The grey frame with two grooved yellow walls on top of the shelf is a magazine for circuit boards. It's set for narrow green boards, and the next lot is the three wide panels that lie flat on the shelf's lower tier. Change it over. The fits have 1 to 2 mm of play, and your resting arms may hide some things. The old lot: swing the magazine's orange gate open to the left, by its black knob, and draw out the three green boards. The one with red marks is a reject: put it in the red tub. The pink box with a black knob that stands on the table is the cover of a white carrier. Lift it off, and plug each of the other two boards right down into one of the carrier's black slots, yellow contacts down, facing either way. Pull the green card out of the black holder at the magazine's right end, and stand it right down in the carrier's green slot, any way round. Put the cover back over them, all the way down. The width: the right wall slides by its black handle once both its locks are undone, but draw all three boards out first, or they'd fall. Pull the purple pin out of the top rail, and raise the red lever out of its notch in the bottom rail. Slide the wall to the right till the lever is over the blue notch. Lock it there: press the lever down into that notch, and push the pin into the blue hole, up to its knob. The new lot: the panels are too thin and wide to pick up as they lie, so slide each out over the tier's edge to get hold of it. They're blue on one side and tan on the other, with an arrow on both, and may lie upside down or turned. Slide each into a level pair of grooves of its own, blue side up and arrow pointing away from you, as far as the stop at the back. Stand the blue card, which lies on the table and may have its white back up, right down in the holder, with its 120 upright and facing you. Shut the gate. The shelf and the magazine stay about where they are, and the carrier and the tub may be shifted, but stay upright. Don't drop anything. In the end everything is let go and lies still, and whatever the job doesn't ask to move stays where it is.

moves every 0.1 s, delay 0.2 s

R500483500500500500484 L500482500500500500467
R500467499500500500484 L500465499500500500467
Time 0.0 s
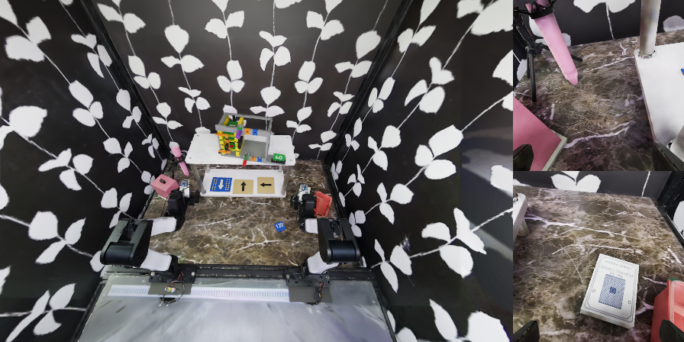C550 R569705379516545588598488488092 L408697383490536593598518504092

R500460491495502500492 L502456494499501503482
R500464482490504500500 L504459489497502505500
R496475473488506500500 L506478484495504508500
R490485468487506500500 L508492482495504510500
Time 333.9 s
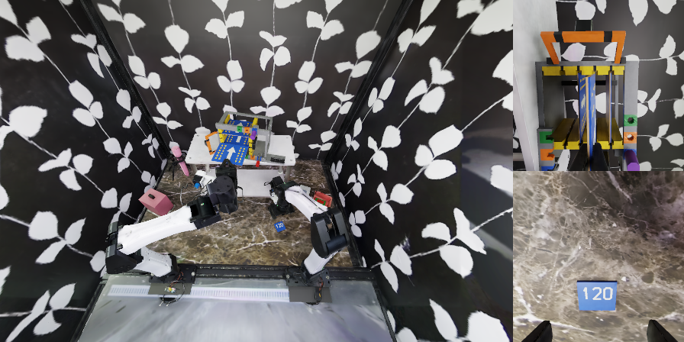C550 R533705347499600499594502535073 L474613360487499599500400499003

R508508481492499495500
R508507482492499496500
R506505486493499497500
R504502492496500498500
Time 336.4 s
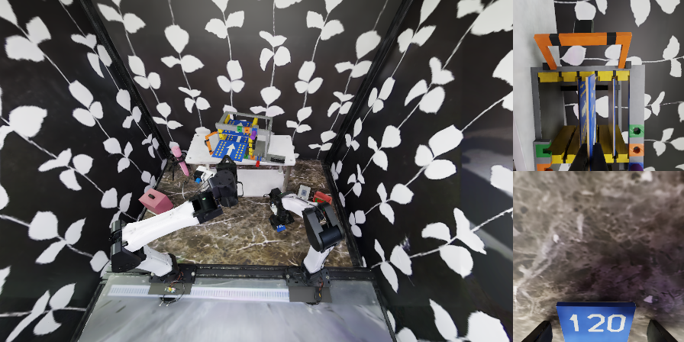C550 R536722339504599489593500536073 L473614365486500599501400500003

R496502506 L505498502
R496502506 L505498502
R497502505 L505499502
R497502504 L503499501
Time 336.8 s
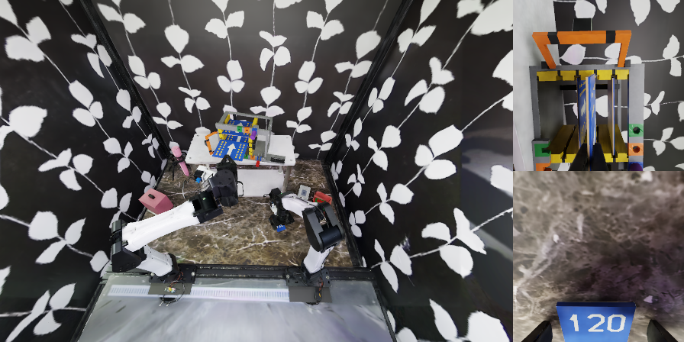C550 R536722339504599489593500536073 L474614366486500599501400500003

R497502504 L502500501
R498502504
R498502504
R498502504
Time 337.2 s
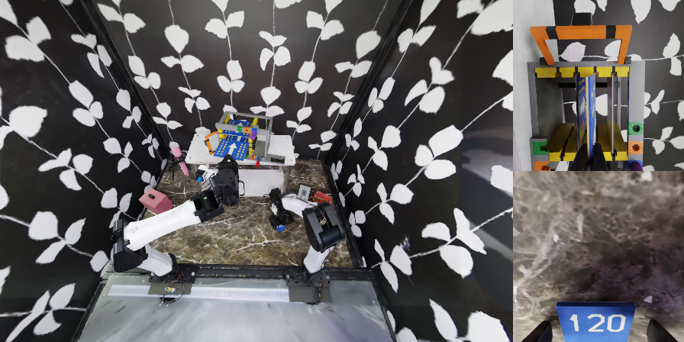C550 R536722339504599489593500536073 L475613366487500599500400500003

R498502504
R498502504
R498502504
R498502504
R498502504
R498502504 L500499501
R498502504 L500499502
R498502504 L500500504500501500498
R498502504 L500501504
R498502504 L501501503
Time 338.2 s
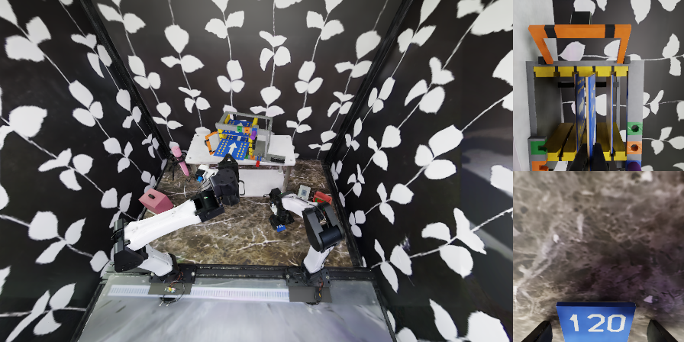C550 R536722339504599489593500536073 L475613366487499599500400499003

R498502504 L501501502
R498502504
R498502504
R498502504
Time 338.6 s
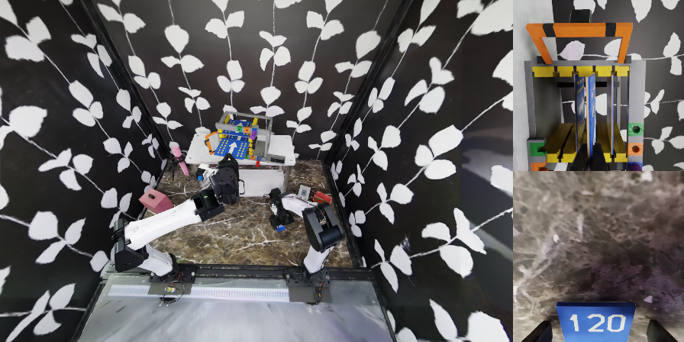C550 R536722339504599489593500536073 L475613367488500599500400500003

R498502504
R498502504
R498502504
R498502504
R498502504
R498502504
R498502504
R498502504
R498497504 L500500501
R498491503501500500500 L500500502
R499488503 L501500504
R499484503 L502500504
R499482501 L502500505
R500481499 L502500503
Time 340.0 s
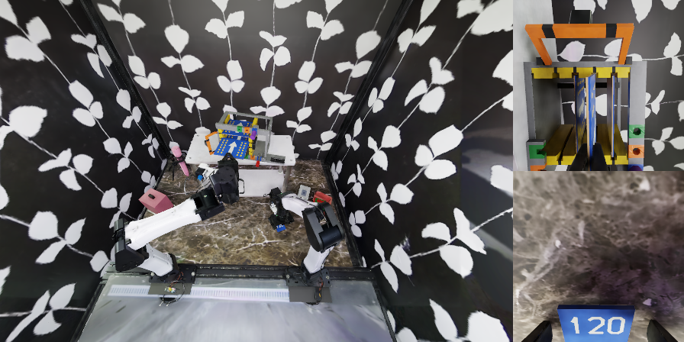C550 R536722340503600491593500536073 L475613368488500599500400500003

R501480498 L502500502
R501478498
R501479497
R502482495
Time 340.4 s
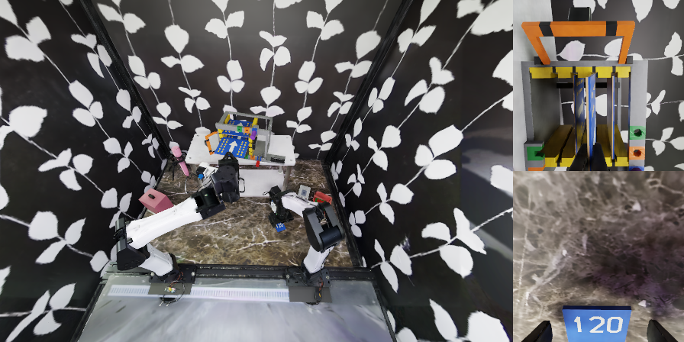C550 R535720342503600492593500536073 L475613369488500599500400500003

R503485493
R503486493
R503486494
R502488494
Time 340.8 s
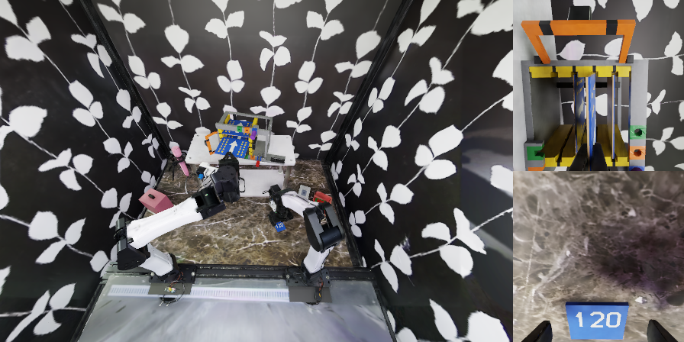C550 R535719342503600492593500536073 L475613369488500599500400500003

R502491494
R502496495
R502499497
hold
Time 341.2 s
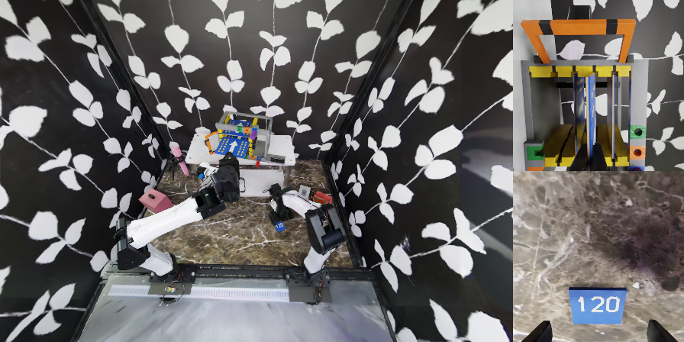C550 R535715341503600492593500536073 L475613369488500599500400500003

hold
hold
hold
hold
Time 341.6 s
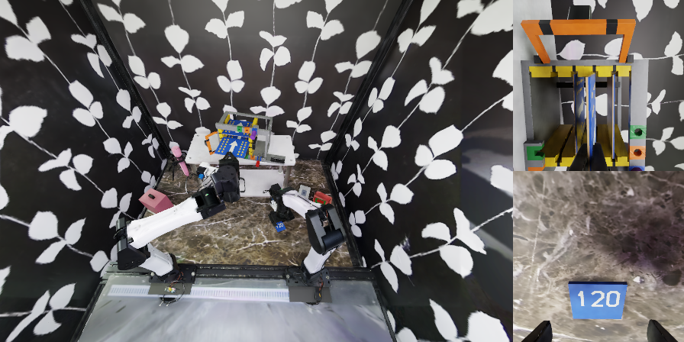C550 R535715341504599490593500536073 L476613369488500599500400500003

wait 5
L500500502500500500509
L501500505
L502500510
L502500513
L502500517
L503500520
L504500522
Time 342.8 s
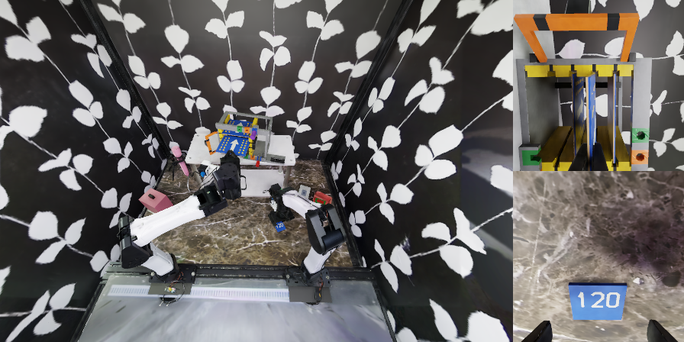C550 R535715341503600491593500536073 L476613372487500599500400500003

L504500522
L504500521
L504500521
L504500520
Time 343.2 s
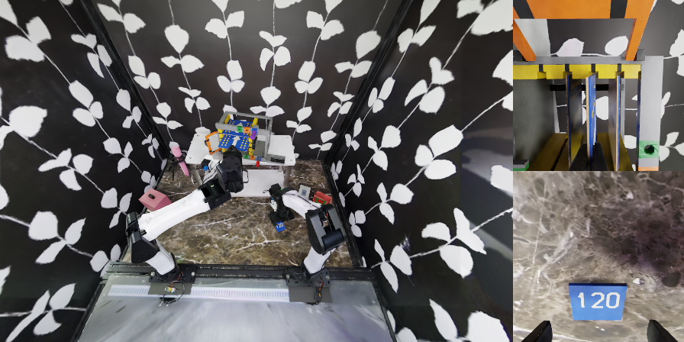C550 R535715341503600491593500536073 L478613380487500599500400500003

L504500518
L503500515
L502500509
L501500507
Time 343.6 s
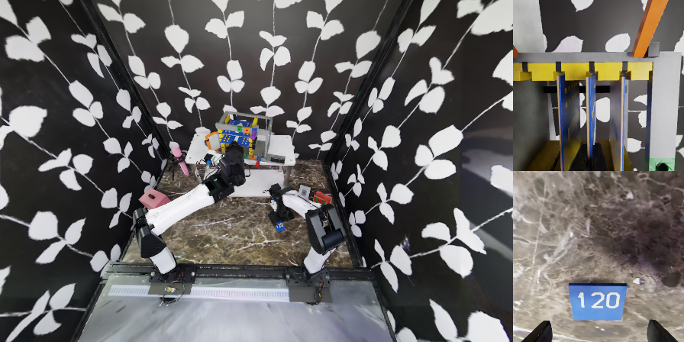C550 R535715341503600491593500536073 L479613386487500599500400500003

L501500507
L501500509
L501501510
L501501510
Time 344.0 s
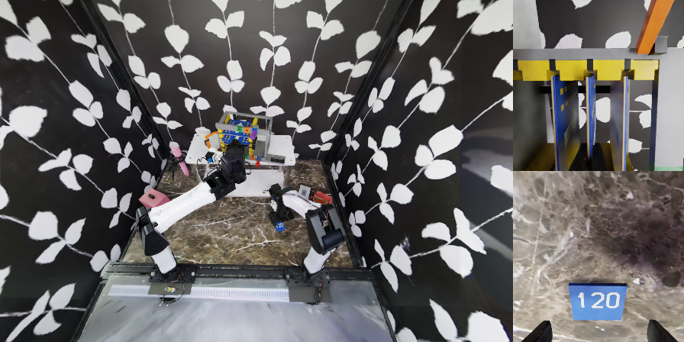C550 R535715341503600491593500536073 L480613388488500599500400500003

L501500507
L500500504
hold
hold
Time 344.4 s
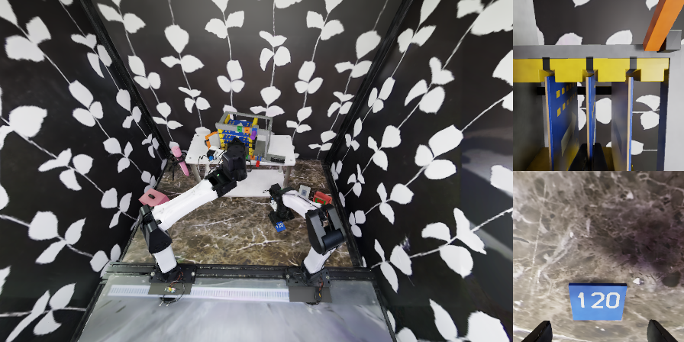C550 R535715341503600491593500536073 L480613391488500599500400500003

R500504500
R500509499
R500512499
R501515497
R502516495
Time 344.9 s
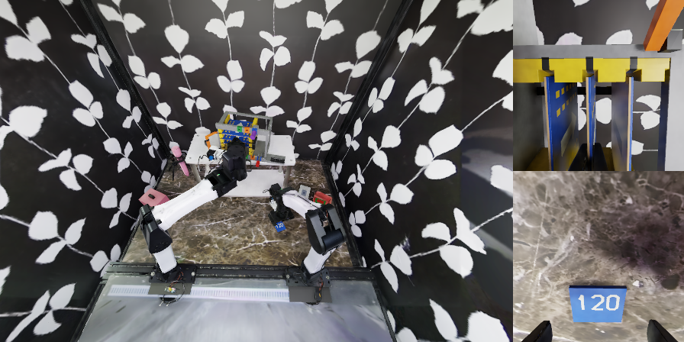C550 R535715342503600492593500536073 L480613391488500599500400500003

R502517494498500500500
R502517494
R503517494
R502513495
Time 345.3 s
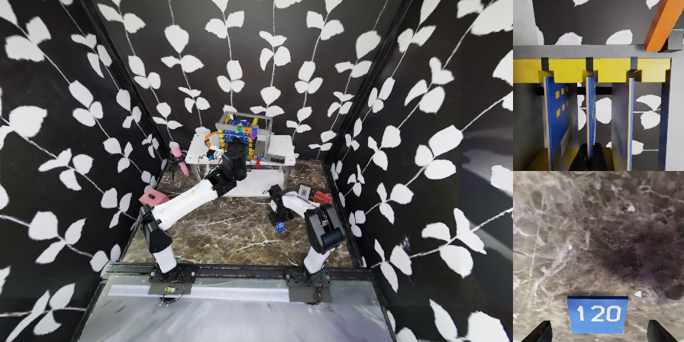C550 R535718342502600493593500536073 L480613391488500599500400500003

R502511495
R502509494
R502508493497499499500
R502508492497499499500
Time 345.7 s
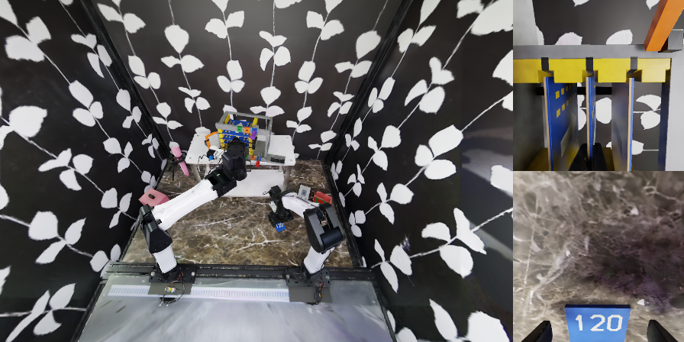C550 R535720342502600494593500536073 L480613391488500599500400500003

R502508492497499499500
R503507493497500499500
R501504496
hold
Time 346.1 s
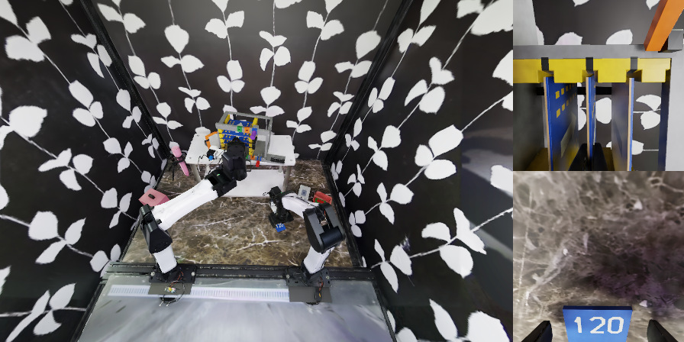C550 R535721341503600493593500536073 L480613391488500599500400500003

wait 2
R500502500 L500500502
R500503500 L501500504
R500503500500500500460 L502500506
R500502500500500500460 L503500507
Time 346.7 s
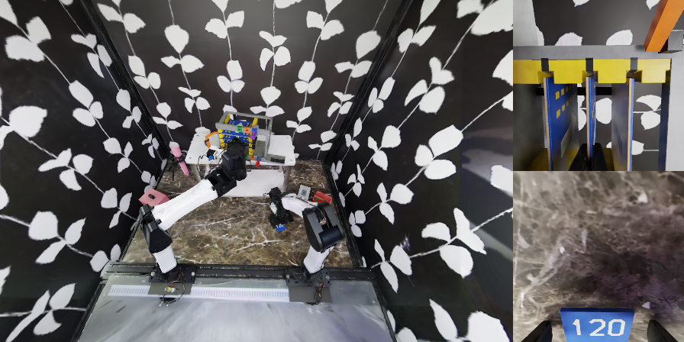C550 R535722341503600492593500536073 L480613392488500599500400500003

R499502499500500500460 L502500505
R499502499499500500460 L502500505
R499502499499500500460 L502501504
R500502499500500500460 L502501504
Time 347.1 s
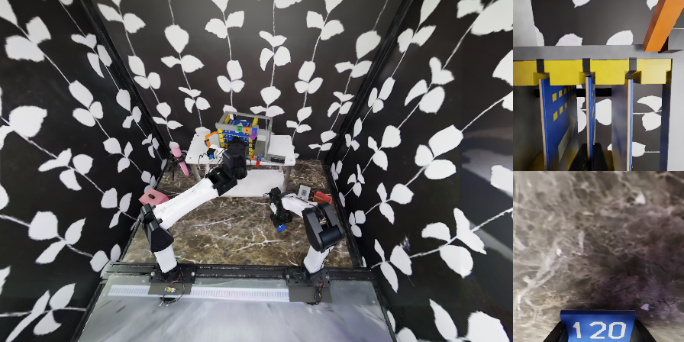C550 R536722341503600492593500536049 L480613392487500599501400501003

L502501504
L502501504
L502501504
L502501504
R500501499 L501501503
R500501498 L501501503
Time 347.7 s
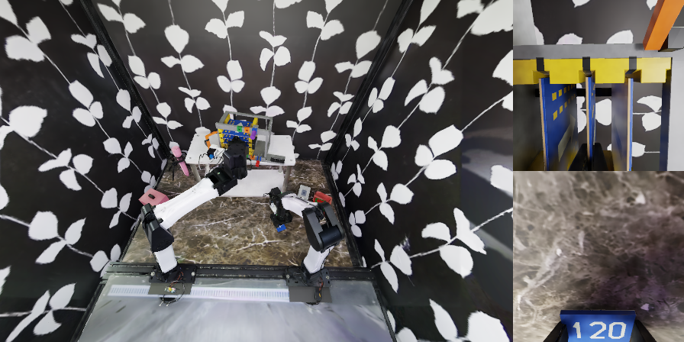C550 R536722341503600492593500536049 L481613393487500599500400500003

R500501498 L501501502
R500501498 L501501502
R500501499 L501501502
R500501498
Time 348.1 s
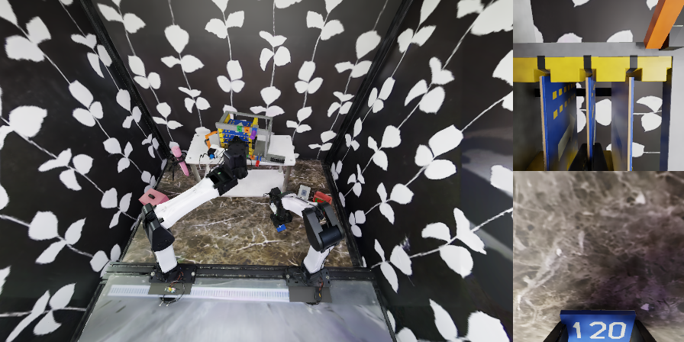C550 R536722341503600492593500536049 L481613393487500599500400500003

R500501499
R500502499
hold
R500501498
R500501498
R500501498
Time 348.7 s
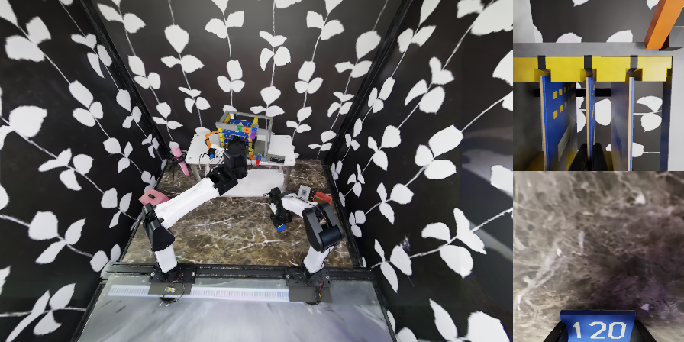C550 R536722341503600492593500536049 L481613393487500599500400500003

R500496498 L501501500500501500518
R500490498 L501501500500500500518
R500483499 L500500497500499500510
R500478499 L500497492
R499474500 L499498493
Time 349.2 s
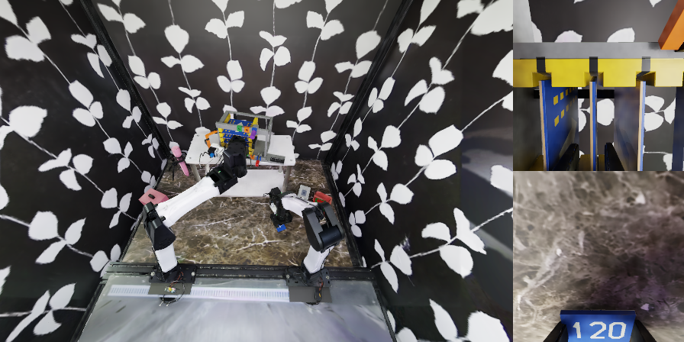C550 R536722341503600492593500536049 L481614396489499599499400499020

R498472503 L498498494
R498472504 L498498494
R499474503 L499498495
R499476503 L498498496
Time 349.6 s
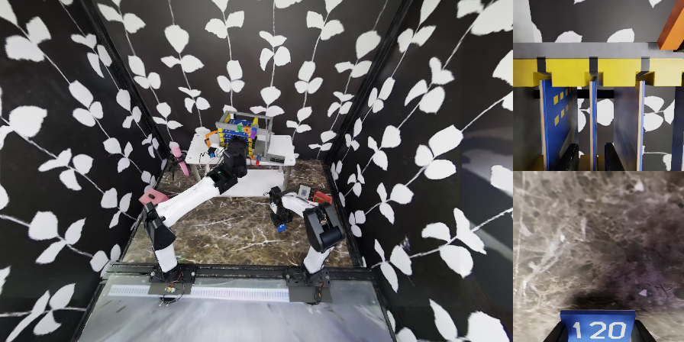C550 R536719340504599490593500536049 L481614395488499599499400499020

R499479502 L497498497
R499481503 L498498498
R499483503 L498498495
R498483504503500501490 L499498492
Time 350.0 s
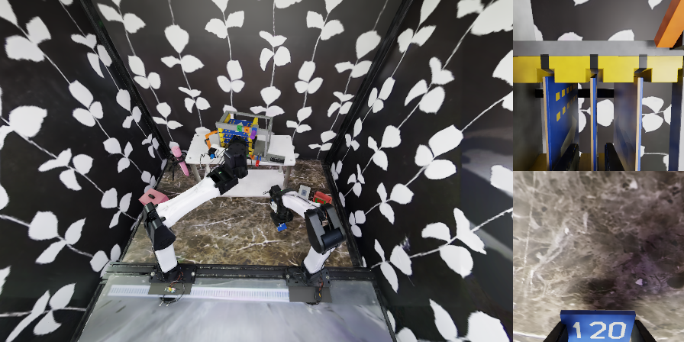C550 R536717340504599489593500536049 L481614395487500599499400500020

R498483505503500502490 L499498493
R498483505503500502490 L499497496
R498486504503500501490 L499498499
R500492501
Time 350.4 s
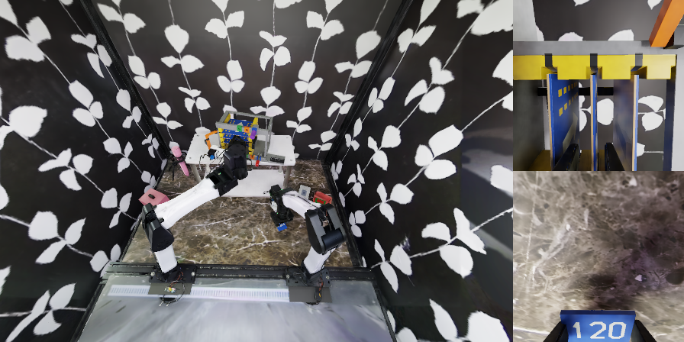C550 R536715340504599489593500536049 L481614393487500599500400500020

R501498499
hold
hold
hold
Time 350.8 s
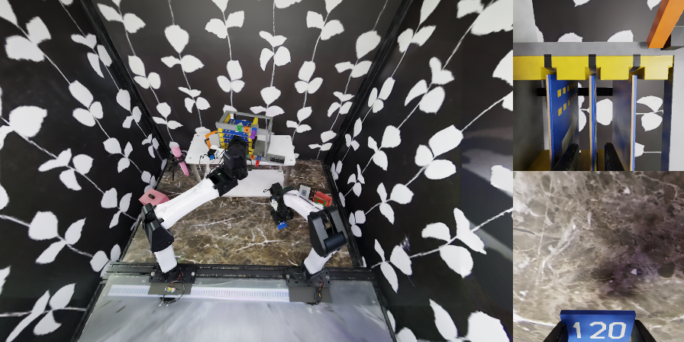C550 R536712340503600491593501536049 L481614393487500599500400500020

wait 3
R499486505508503500490 L500499495
R498471509515506500490 L501499490
R498472508515506500490 L501500490
R498468510518507500490 L502500488
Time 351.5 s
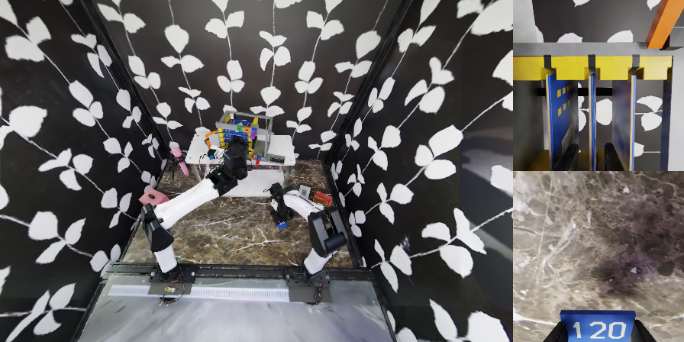C550 R535711341503600494593500536049 L481614392487500599500400500020

R499467511519508499490 L502501487
R500474510515507498490 L501501490
R499468512518508499490 L503499486500505502538
R499464514519509499490 L504498482501510503538
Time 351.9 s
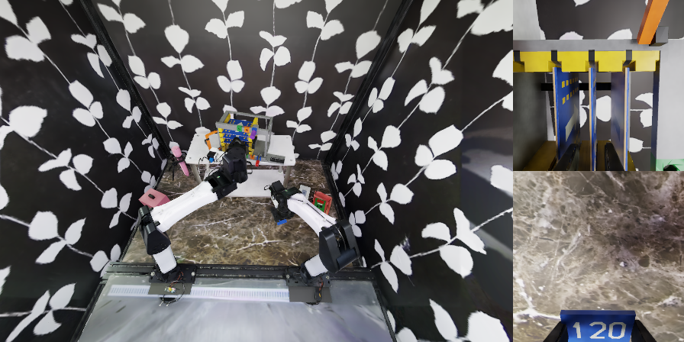C550 R534700342502599511595495531049 L481613388488500599500400500020

R499471511516507499490 L504498484501510503520
R499465514519508500490 L499496490502514505500
R500463515520509500490 L493499497502518507500
R499469513517508500490 L494503501501517507500
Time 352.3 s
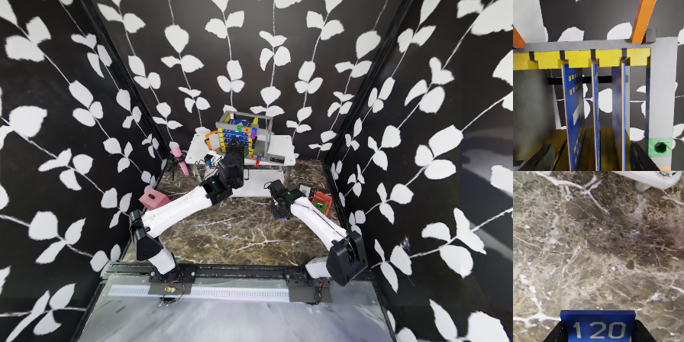C550 R533691344503596527596490525049 L480613383495500600503400500058

R498463515520508501490 L483499504502514507500
R498460515522509501490 L478498504502513507500
R499466514519508501490 L482502503501510507500
R498460516522509502490 L493500502503507524500
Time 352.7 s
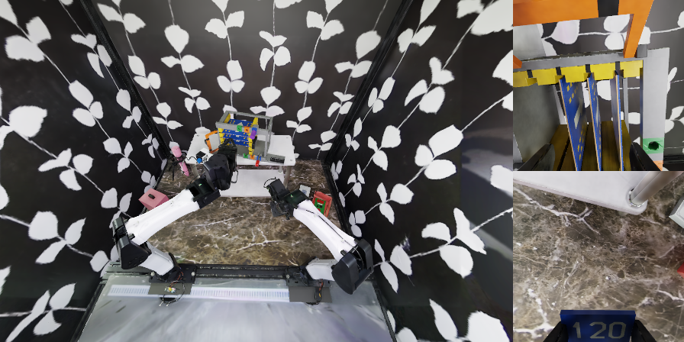C550 R532681346504591541597487519049 L475614382508500600510400499058

R498457518523510502490 L505501502505506541500
R497463517521509502490 L508507504504504541500
R497457518523509504490 L507508504505502548500
R497454518525510504490 L506506504506501555500
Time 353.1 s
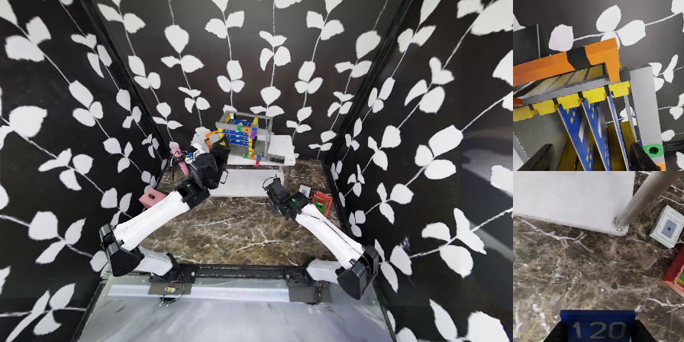C550 R530672348506583556598485512049 L469612382513499599530405495058

R497459516521509504490 L505505504505501547500
R496454517523509505490 L504505504506501552500
R497451517525510505490 L505505504507501559500
R494446517527510505490 L505504504508501568500
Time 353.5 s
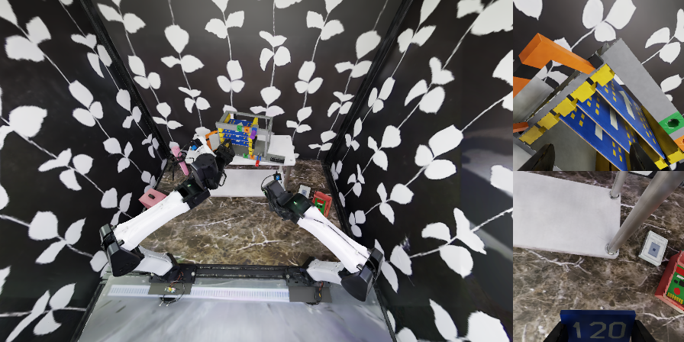C550 R529662350508573568599484505049 L470613382515499599569429489058

R494442517529510506490 L504504504509500572500
R496440517529511507490 L504504504509500574500
R497441516529512507490 L504503504510500575500
R497438515529512508490 L504503504510500574500
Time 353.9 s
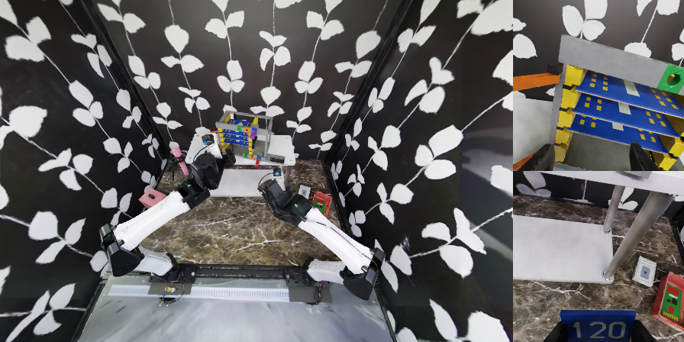C550 R526650353510557581599485498049 L470613382515500599597483485058

R496437515530512508490 L503503504510500573500
R498450512524510507490 L504503504507500555500
R498451511523510507490 L504503504507500553500
R498448510524510507490 L504503504507500554500
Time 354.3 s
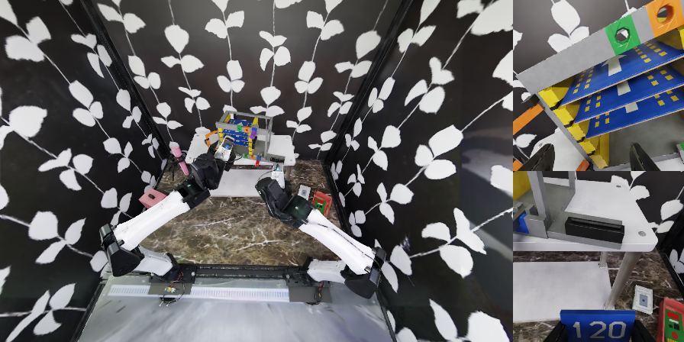C550 R524635356514537592599492489049 L470613382515500599585551487058

R497451509522508507490 L503503504506500547500
R495457508519507504490 L494504497507507535500
R493465507516506501490 L486505489507513523500
R494476505512505500490 L478503485508519516500
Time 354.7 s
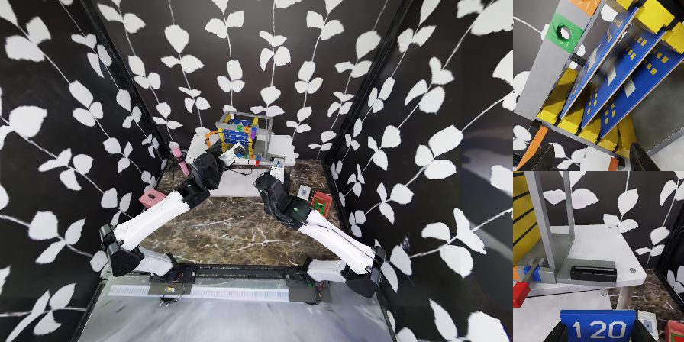C550 R523624358517520596598498483049 L471613381515501599551585491058

R496485504508504500490 L476492484510522511500
R499493503505503500490 L482490487510525509500
R499497503504503501490 L488495490510527509500
R499499503503502501490 L491499493508528510500
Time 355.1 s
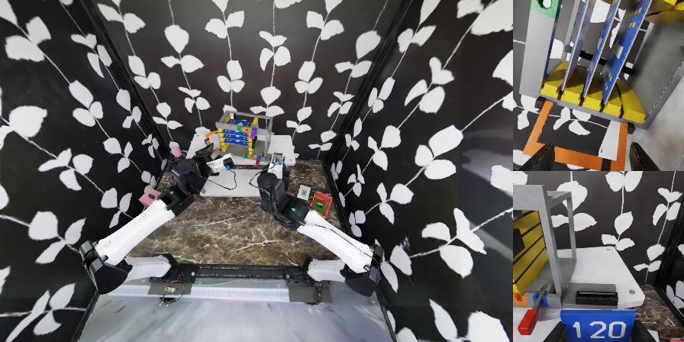C550 R522617359520511597598499480049 L460616377528500596533594490058

R499499502502502501490 L492501495508529510500
R499499502 L492499496508530510500
R499499501 L492501496508531510500
L491501499508532511500
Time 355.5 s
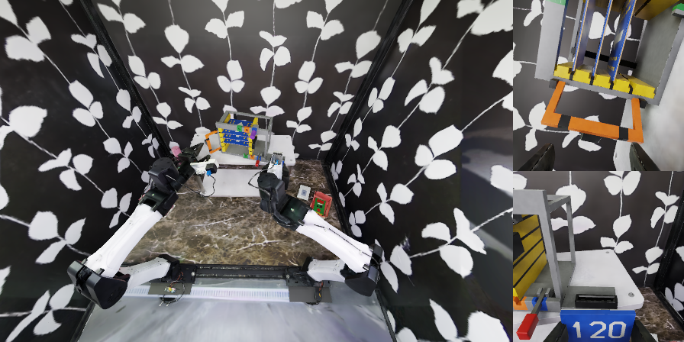C550 R521616360521509597598499479049 L450615377547498588521597491058

L492502502508532511500
L493499506508530510500
L495494504508527508500
R499502500 L497491502508524506500
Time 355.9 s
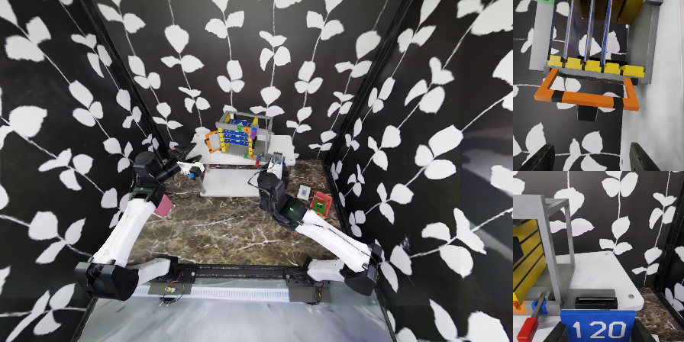C550 R521616360522508597598501478049 L442618379566500575509599491058

L499492500507518505500
L503496502505513503500
L506498504503509502500
L506499508502507501500
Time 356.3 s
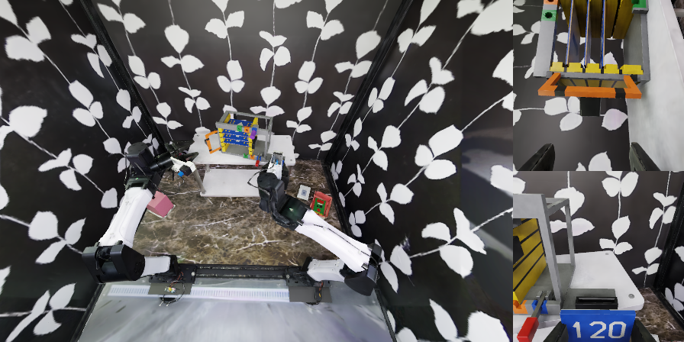C550 R521616360522508597598500478049 L440617381579501562502600496058

L506498510502505501500
L505499511501504501500
L506499512501503501500
L505499509501503500500
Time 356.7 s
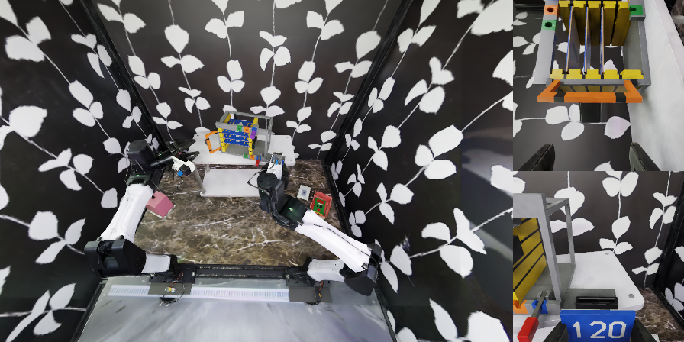C550 R521616360522508597598500478049 L441616382582501557500600498058

L503501507
L501501506
L501501506
L501501506
